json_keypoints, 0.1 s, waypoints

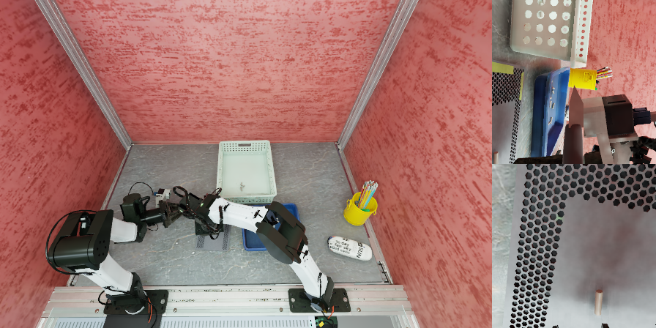R 237 78 41, 18 9 -98, 15 -99 -6, 24. L 296 173 103, 36 -92 -14, 7 -12 99, 10. Camera -133 -58 888, 64 -1 -77, -1 -100 0
{"right": {"points": [215.5, 66.9, 158.7, 233.5, 99.5, 42.6, 240.2, 56.3, 39.8]}, "left": {"points": [253.6, 283.4, 120.1, 297.4, 170.7, 117.7, 295.3, 174.3, 88.5]}}

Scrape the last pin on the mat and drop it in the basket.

{"right": {"points": [215.4, 67.3, 149.0, 234.1, 94.1, 31.5, 239.9, 50.6, 30.7]}, "left": {"points": [253.8, 283.1, 119.8, 296.9, 170.9, 112.8, 295.5, 173.3, 93.0]}}
